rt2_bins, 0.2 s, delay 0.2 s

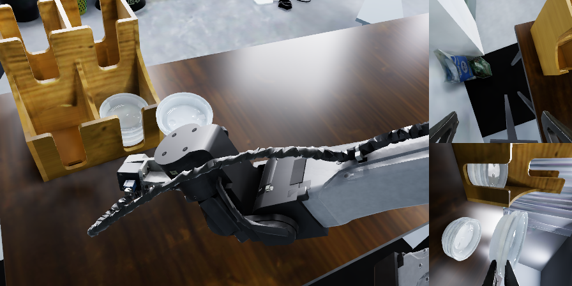R 278 -76 139, 92 6 -38, 38 7 92, 10. L 278 361 313, 49 3 -87, 1 -100 -3, 93. Camera -83 7 554, 63 -21 -75, -21 -97 10

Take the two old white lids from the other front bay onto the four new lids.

0 129 121 121 128 128 125 238 128 128 128 128 128 128 0
